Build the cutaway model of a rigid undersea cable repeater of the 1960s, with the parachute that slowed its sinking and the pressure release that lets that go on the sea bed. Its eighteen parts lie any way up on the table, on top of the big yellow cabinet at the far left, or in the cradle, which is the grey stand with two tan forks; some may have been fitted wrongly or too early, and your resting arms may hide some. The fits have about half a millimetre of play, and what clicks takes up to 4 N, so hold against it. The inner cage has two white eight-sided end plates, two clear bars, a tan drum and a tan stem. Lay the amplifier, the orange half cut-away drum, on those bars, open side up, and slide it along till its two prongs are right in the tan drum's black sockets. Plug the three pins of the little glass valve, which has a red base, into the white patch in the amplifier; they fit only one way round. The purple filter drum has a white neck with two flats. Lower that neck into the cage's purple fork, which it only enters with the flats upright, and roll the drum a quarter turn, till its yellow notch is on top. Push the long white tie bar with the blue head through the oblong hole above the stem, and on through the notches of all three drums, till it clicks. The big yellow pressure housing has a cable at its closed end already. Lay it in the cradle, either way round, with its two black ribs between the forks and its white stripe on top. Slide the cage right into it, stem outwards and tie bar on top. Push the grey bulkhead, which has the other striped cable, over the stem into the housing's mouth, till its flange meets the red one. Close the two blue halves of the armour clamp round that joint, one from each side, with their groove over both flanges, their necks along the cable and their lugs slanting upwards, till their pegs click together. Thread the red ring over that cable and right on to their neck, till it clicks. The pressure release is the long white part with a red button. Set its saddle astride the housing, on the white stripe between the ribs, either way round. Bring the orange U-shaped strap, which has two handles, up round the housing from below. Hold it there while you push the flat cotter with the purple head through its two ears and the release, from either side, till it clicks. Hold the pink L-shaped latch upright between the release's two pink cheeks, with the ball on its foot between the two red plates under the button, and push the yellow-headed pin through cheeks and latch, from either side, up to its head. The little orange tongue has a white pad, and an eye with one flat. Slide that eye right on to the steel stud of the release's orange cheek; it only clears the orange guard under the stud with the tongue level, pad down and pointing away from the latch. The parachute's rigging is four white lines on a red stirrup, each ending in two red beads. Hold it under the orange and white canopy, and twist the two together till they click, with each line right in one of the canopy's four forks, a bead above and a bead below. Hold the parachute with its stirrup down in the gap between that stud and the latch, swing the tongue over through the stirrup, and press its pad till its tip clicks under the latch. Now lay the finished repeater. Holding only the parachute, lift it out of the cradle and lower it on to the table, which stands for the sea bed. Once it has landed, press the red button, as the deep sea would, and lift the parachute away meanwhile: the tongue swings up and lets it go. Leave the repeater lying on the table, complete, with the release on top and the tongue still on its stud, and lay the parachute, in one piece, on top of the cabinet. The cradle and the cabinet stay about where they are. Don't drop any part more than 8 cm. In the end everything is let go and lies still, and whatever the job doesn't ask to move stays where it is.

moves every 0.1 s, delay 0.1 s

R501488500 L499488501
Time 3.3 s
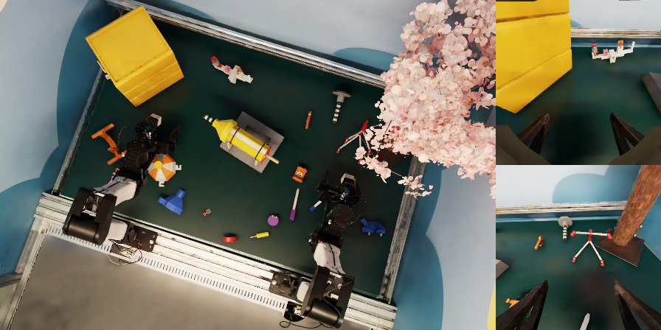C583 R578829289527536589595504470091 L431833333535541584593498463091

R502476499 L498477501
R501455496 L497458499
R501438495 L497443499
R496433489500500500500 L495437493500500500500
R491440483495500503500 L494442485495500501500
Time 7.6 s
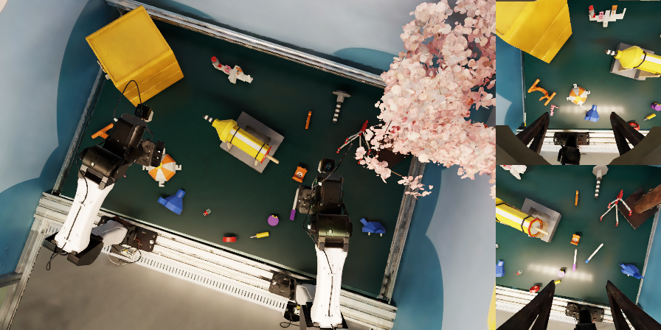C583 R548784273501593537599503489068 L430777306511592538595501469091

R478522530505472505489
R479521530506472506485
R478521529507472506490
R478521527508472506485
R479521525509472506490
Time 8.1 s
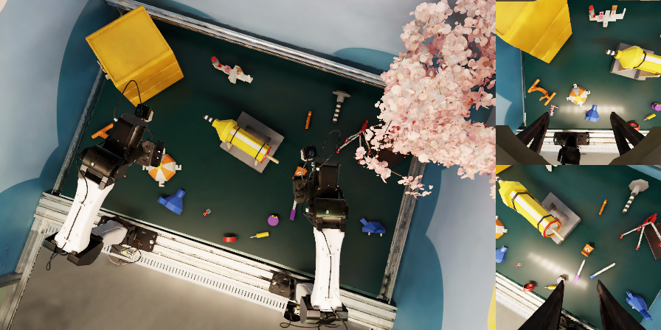C583 R541793283485591538598508519043 L430777306511592538595501469091

R480520524510473506487
R480520523510473506492
R481519522511473506495
R481519521511473506500
R481519519512474506500
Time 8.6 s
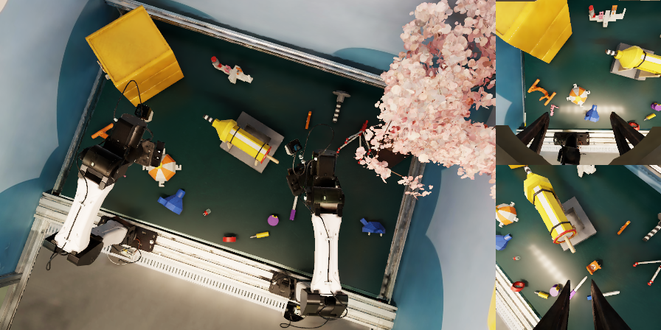C583 R534800291469587539587510548028 L430777306511592538595501469091

R482519517513475507500
R486513511510480506500
R488511510510482506500
R488509509510483506500
R488511507509484506500
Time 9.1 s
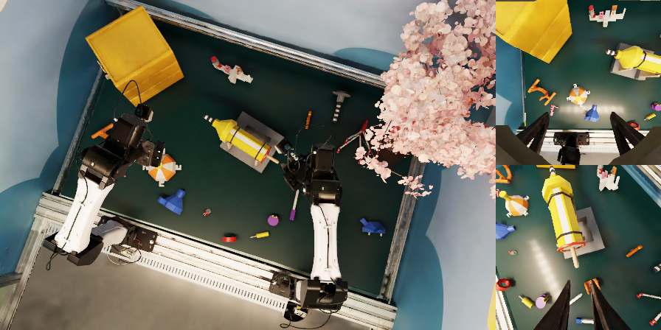C583 R529806296457581539573506568028 L430777306511592538595501469091

R491511505507487505500
R492510504506488505500
R493509503506489505500
R493510502506489505500
R493511501506489505500
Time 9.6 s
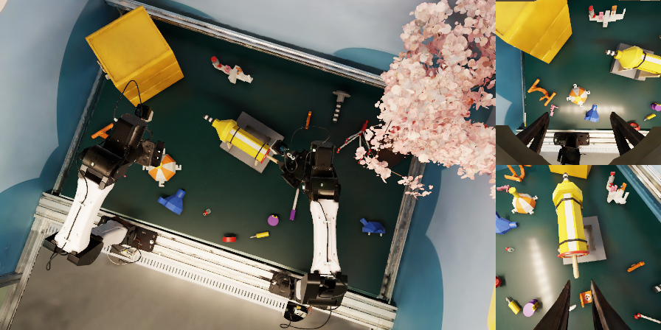C583 R526808299450577539564502577028 L430777306511592538595501469091

R493511501505489505500
R494509501504491505500
R496507500503494505500
R498505498501496505500
R498504497501496504500
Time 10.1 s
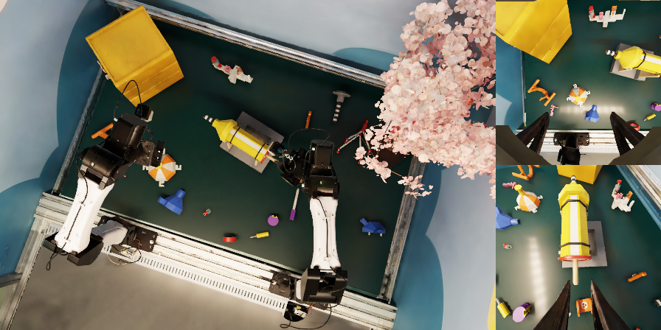C583 R524810300446575539557499582028 L430777306511592538595501469091

R499504497500497504500
R499504497500497504500
R499504497500498504500
R499504498499498502500
R498502499
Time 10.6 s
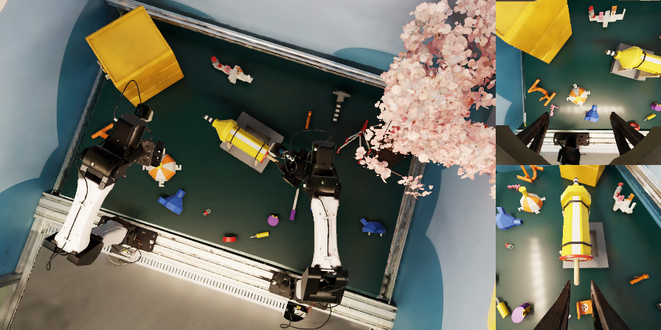C583 R524811300443573538556500583028 L430777306511592538595501469091

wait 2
R500498500
R500498500
R500498500
R500498500
R500498500
R500498501
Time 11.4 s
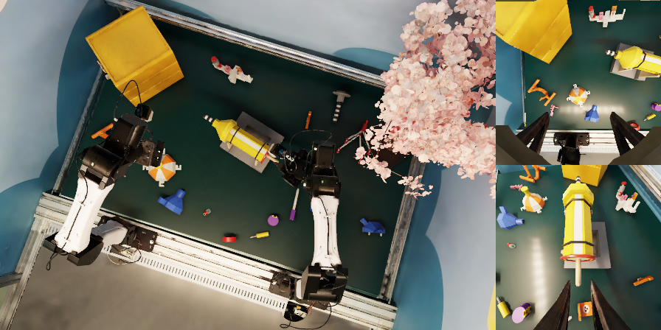C583 R524812299442573537555501584028 L430777306511592538595501469091

R500498501
R500498501
hold
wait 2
R495506502501500500506
R490511504501499501506
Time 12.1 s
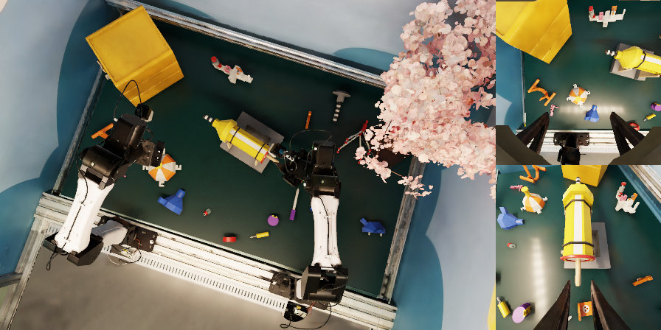C583 R524811299442573537555501584029 L430777306511592538595501469091

R490512504
R488518503
R489521502
R490522502
R493518501
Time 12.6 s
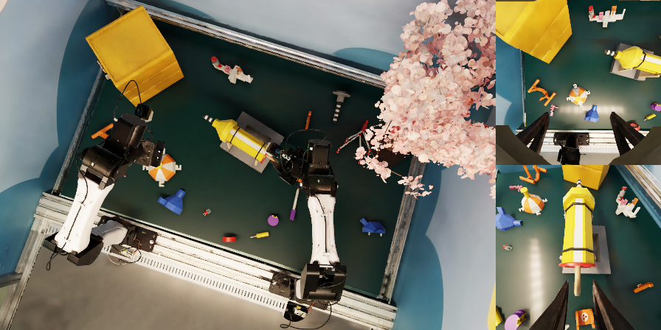C583 R521813301441571538553499585033 L430777306511592538595501469091

R494516502
R494515502
R494516501
R493518501
R494519501
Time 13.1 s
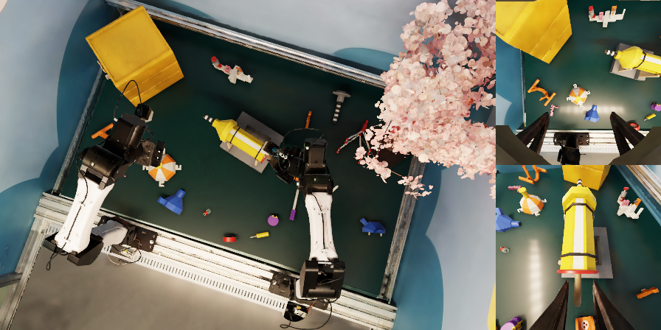C583 R518815303440571538553499585033 L430777306511592538595501469091

R494518501
R496516500
R497513499
R498512498
R499512498
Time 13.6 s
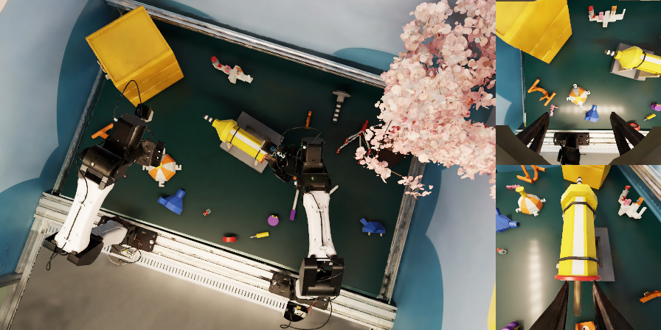C583 R517817304440571538553499585033 L430777306511592538595501469091

R498512497
R499511498
R499507499
R500503500
hold
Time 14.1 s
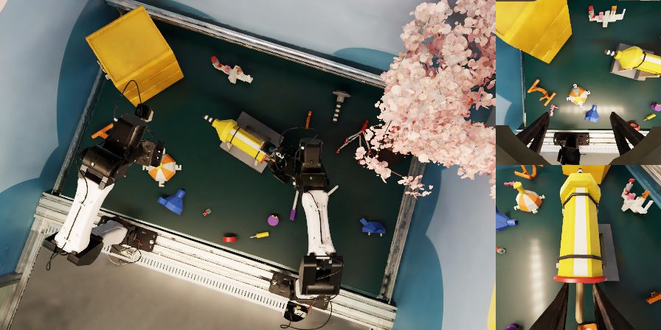C583 R517820303441572537554501584033 L430777306511592538595501469091

hold
hold
R500499500501500501466
R500499499501500500466
R500498499501500500487
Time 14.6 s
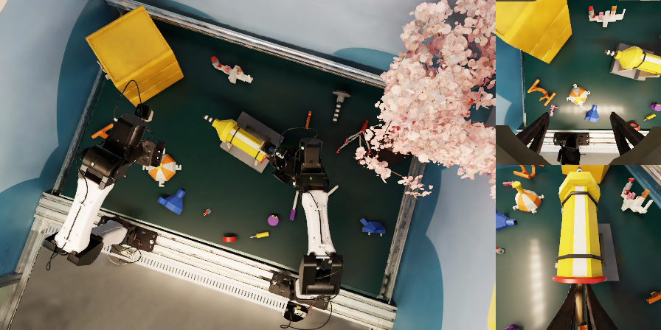C583 R517820303441572537554501584011 L430777306511592538595501469091

R501498500501500500491
R501498500500500500491
R500498500500500500491
R500498500
hold
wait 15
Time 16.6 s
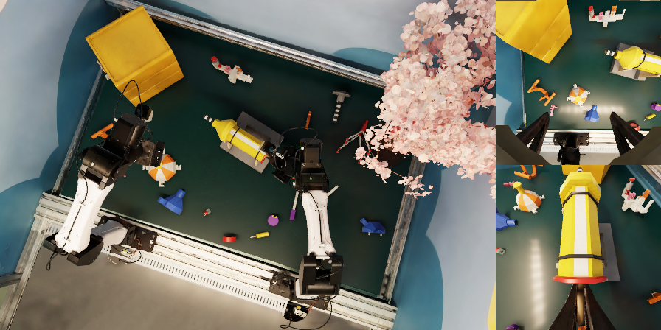C583 R517820303441572537554501584010 L430777306511592538595501469091

R508499497
R516499493500501500491
R521500488
R525500485
R526501484
R526501485
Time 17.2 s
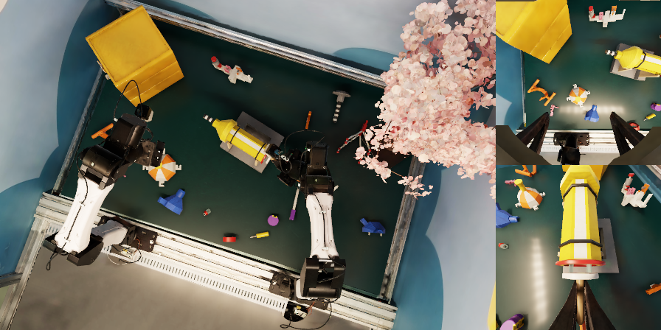C583 R521820300441573536555502584010 L430777306511592538595501469091

R525501485
R524501485
R524501485
R524501486
R524501486
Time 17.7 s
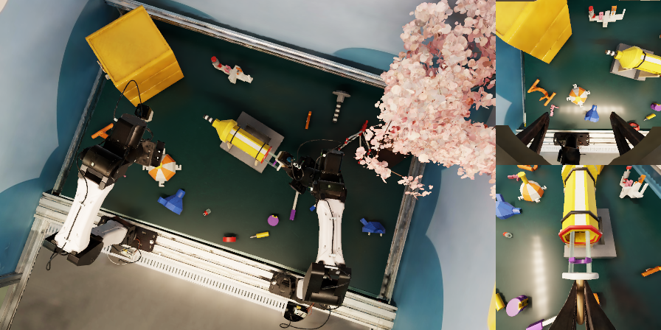C583 R529820295441573536555503584010 L430777306511592538595501469091

R524502485
R523502486
R520502487
R517501489
R512501493
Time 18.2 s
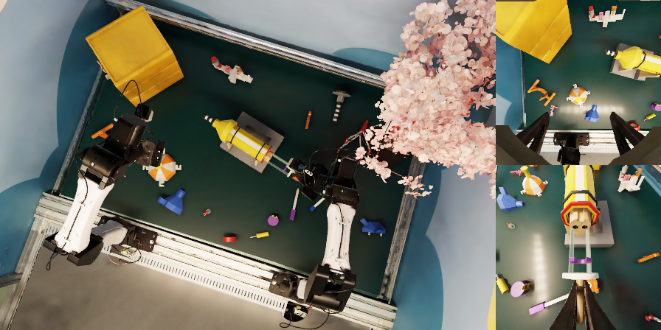C583 R538820289441573536554503584010 L430777306511592538595501469091

R510501493
R510501494
R511501493
R510501493
R507501491
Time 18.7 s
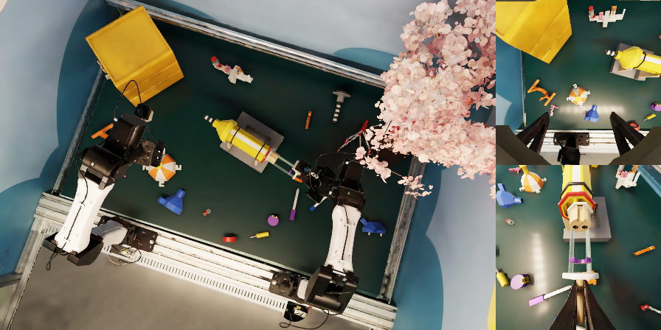C583 R542820288442573537555502583010 L430777306511592538595501469091

R504501492
R502501493
R500500494
R499500494
R498500495
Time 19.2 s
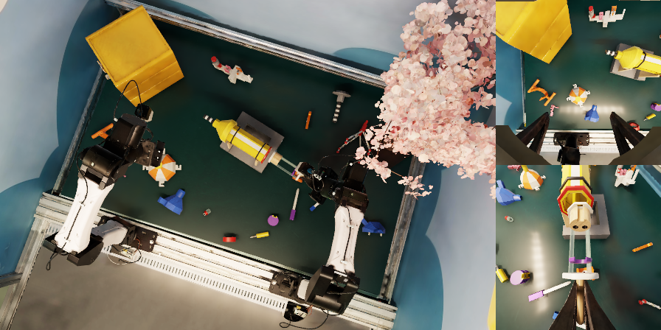C583 R544820287443573537555501583010 L430777306511592538595501469091

R499500495
R499500496
R499500497
R498499498
R497499499
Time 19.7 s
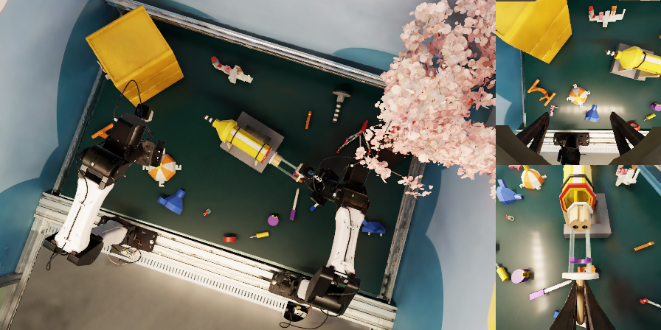C583 R544821286442573537555502584010 L430777306511592538595501469091

R498498500
hold
hold
hold
hold
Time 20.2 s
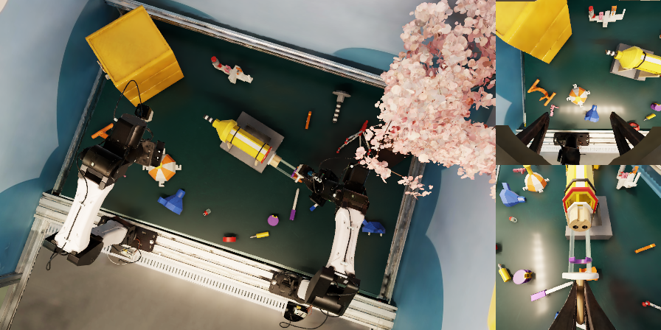C583 R544820285441571537554502584010 L430777306511592538595501469091

R501489496
R501477492
R500461483
R498449477500498500491
R485459472500491499491
R472475468498484500491
R473493473495485500491
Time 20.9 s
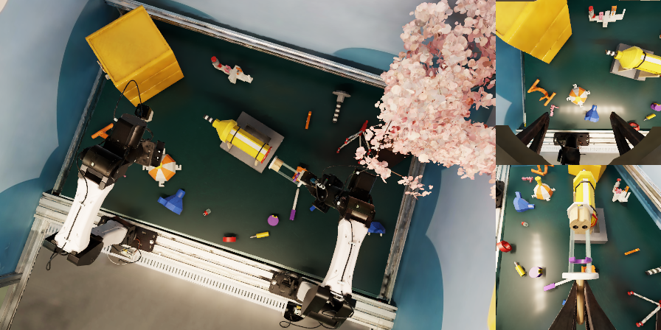C583 R544807281441571539553497585010 L430777306511592538595501469091

R469508478495482500491
R468516482497480499491
R464523481498476499491
R463530478497474500491
R466535481497475500491
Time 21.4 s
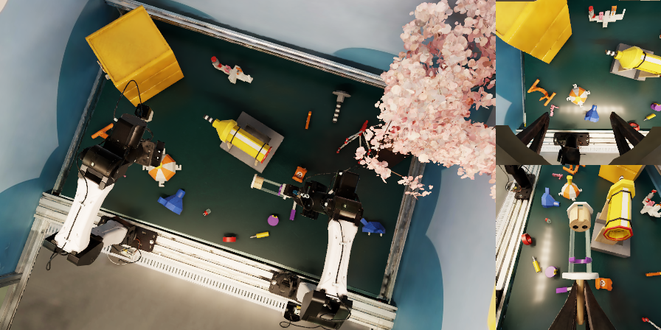C583 R531808272434572522529497596010 L430777306511592538595501469091

R468540484496477500491
R476534489497482500491
R481536499498487500491
R486540508498491500491
R487543510498492500491
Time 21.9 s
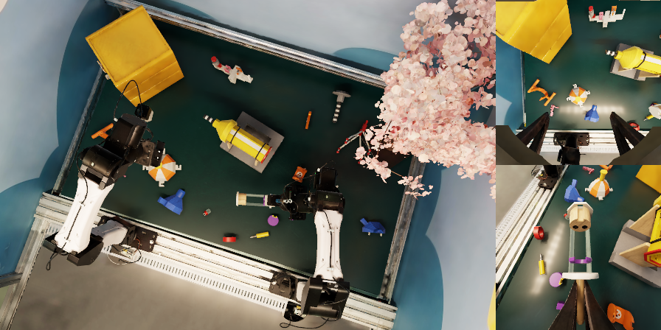C583 R520819268431572505505498600010 L430777306511592538595501469091

R488544512497494500491
R490539512498497500491
R492531511
R494528507
R494526504497499500490
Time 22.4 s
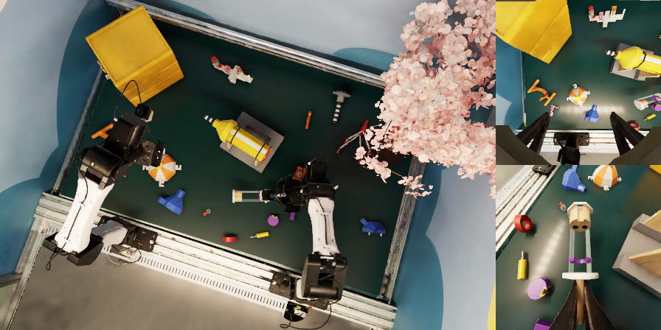C583 R517832272431572502500497600010 L430777306511592538595501469091

R494526502496500500490
R494521499495500500490
R495519497494500500490
R496517496494500500490
R495519495493500500490
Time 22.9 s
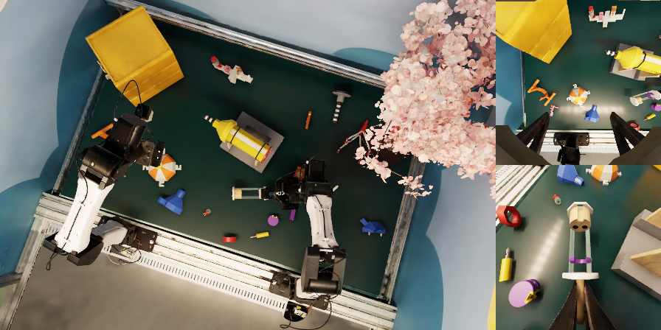C583 R517837275431572504500494600010 L430777306511592538595501469091

R495521494493500500490
R495521494493500500490
R496519494493500500490
R496516494493500500490
R496513493494500500490
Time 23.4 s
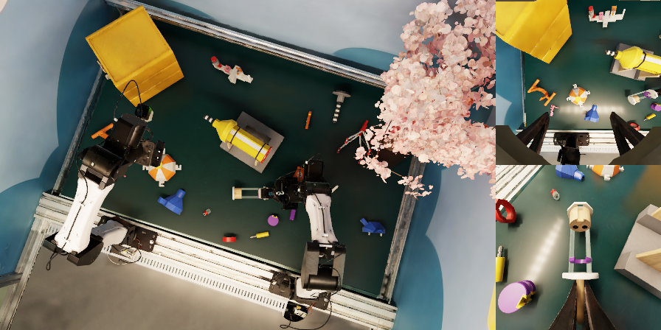C583 R517840275431572504500494600010 L430777306511592538595501469091

R496512493493500500490
R496511492493500500490
R496510493493500500490
R496510493493500500490
R496509493494500500490
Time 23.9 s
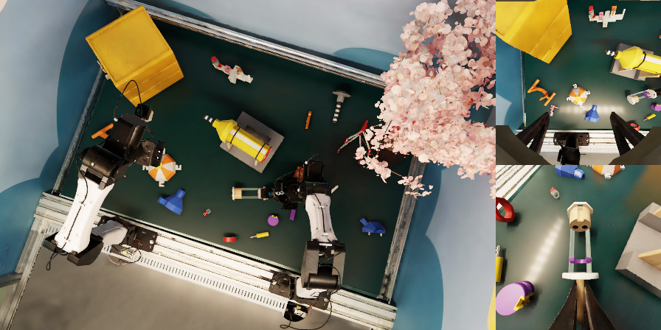C583 R517842275431572503500495600010 L430777306511592538595501469091

R497506495495500500490
R499502496
R500501497
hold
hold
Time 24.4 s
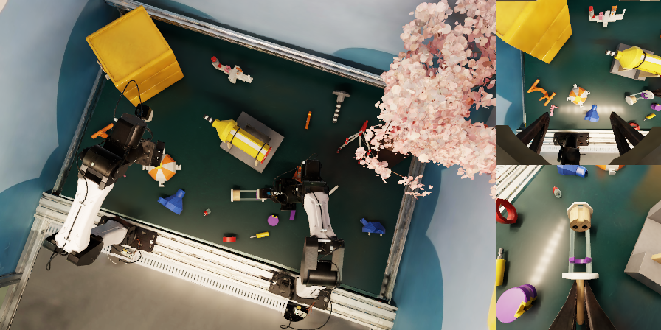C583 R516844273431572500500500600010 L430777306511592538595501469091

hold
R501503501
R502505502
R502508502
R503508502
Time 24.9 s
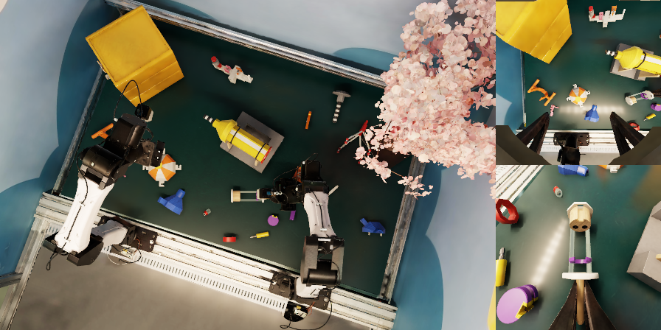C583 R516844273431572499500502600010 L430777306511592538595501469091

R503506503
R503504503503500499490
R503504503503500499490
R503504503503500499490
R503504503503500499490
